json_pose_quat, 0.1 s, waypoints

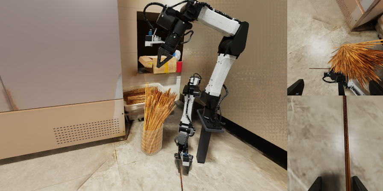R 116 333 14, -1 66 -75, 100 0 -2, 44. L 280 274 605, 46 -1 -89, -2 -100 0, 94. Camera 252 908 681, 15 -92 -35, -99 -16 0
{"right": {"position": [0.116, 0.333, 0.014], "rotation": [0.255, -0.663, -0.660, -0.243], "gripper": 0.044}, "left": {"position": [0.280, 0.274, 0.605], "rotation": [0.001, 0.972, -0.008, 0.235], "gripper": 0.094}}

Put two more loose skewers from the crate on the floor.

{"right": {"position": [0.123, 0.321, 0.050], "rotation": [0.264, -0.662, -0.648, -0.269]}}
